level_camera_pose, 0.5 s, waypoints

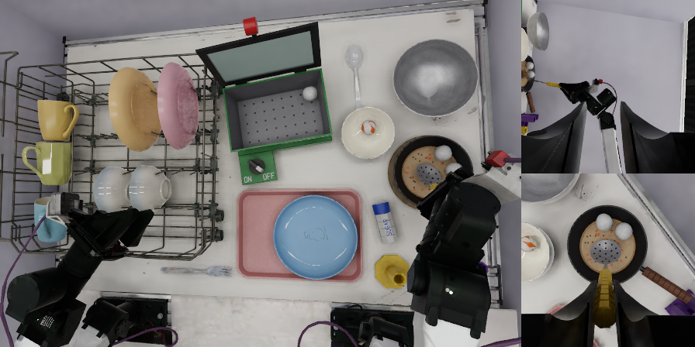R 209 674 22, 39 70 60, 80 6 -59, 16. L -318 537 -21, 60 -2 80, -12 -99 7, 33. Camera 876, -19 98 8, 98 19 0
R552669256539570560580506441016 L420634245560498580488401507033

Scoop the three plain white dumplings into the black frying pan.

R553667257539571559580506441000
